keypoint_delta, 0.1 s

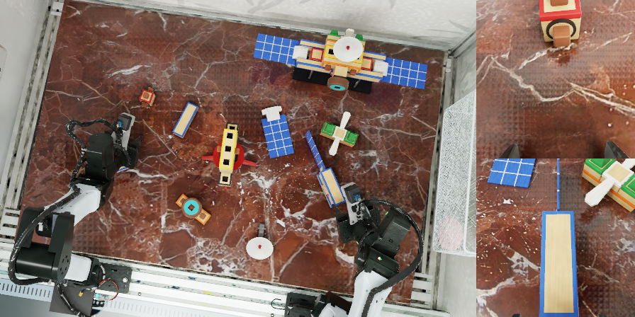R 263 1258 105, -27 71 66, 93 0 37, 47. L -293 1341 299, 23 68 70, 94 4 -35, 53. Camera 1361, 0 98 17, 100 0 0

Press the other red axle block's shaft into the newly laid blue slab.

R500500500496500498504500502 L518494542514453531503459529
